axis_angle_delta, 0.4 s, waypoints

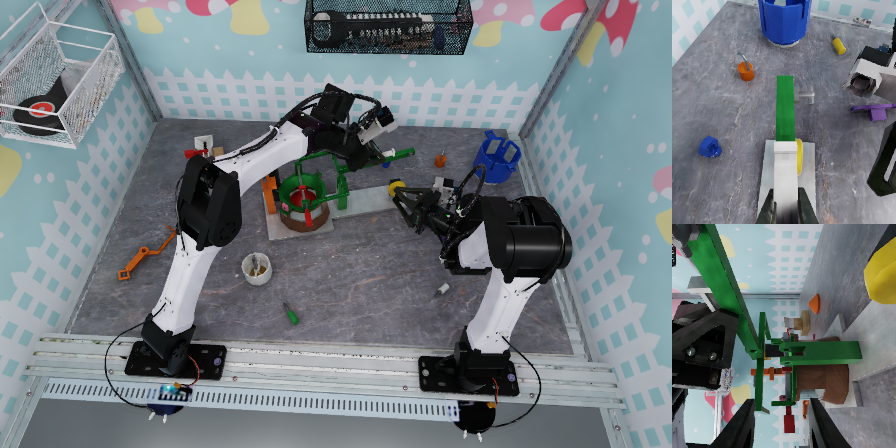R 374 -160 122, 60 80 -5, -2 -4 -100, 33. L 452 -110 169, 24 -76 -60, -95 -32 2, 12. Camera -198 -32 845, 56 2 -83, 5 -100 1

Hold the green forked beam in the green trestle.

right position: -0.1 0.7 -0.1; rotation: 0.92 -0.31 -0.22 2.6; gripper: 3.3
left position: -0.8 -0.4 2.2; rotation: -0.73 -0.21 -0.65 4.6; gripper: 0.0
